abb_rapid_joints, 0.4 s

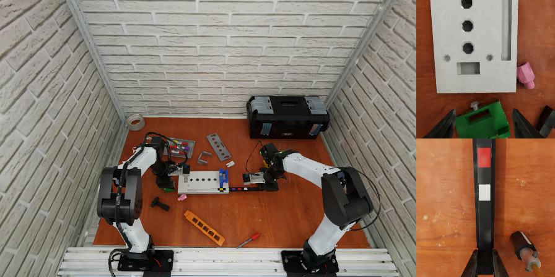R joints 21 101 63 -49 -10 -70, 284 -165 36, -2 19 -98, 100 2 -1, 16. L joints -3 100 66 -54 20 86, 307 233 56, 0 -33 -94, -100 -1 0, 64. Camera -118 80 895, 62 0 -78, 0 -100 1
T_ROB_R: MoveAbsJ [20.8,100.6,63.3,-48.9,-10.3,-70.1], vmax, fine, tool0;
T_ROB_R: g_MoveTo 15.9;
T_ROB_L: MoveAbsJ [-2.6,100.4,65.7,-53.6,19.8,86.4], vmax, fine, tool0;
T_ROB_L: g_MoveTo 63.9;

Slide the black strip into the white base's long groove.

T_ROB_R: g_MoveTo 13.2;
T_ROB_L: MoveAbsJ [-3.0,101.7,63.5,-50.0,20.0,85.7], vmax, fine, tool0;
T_ROB_L: g_MoveTo 64.1;
